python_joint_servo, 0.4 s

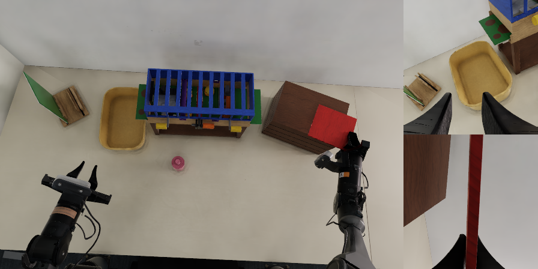R joints -30 98 -48 -22 -39 -80, 446 -484 223, 95 -26 -18, 19 4 98, 4. L joints -3 51 -39 1 24 22, 292 281 280, 86 -4 -51, -24 -91 -33, 26. Camera 195 -3 1002, 28 -2 -96, 5 -100 3
right.servo_j([-0.524, 1.719, -0.833, -0.385, -0.679, -1.392])
right.gripper.move(0.004)
left.servo_j([-0.056, 0.889, -0.678, 0.016, 0.412, 0.378])
left.gripper.move(0.026)

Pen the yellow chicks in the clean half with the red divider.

right.servo_j([-0.418, 1.492, -0.716, -0.275, -0.428, -1.483])
right.gripper.move(0.000)
left.servo_j([-0.220, 0.901, -0.681, 0.152, 0.275, 0.277])
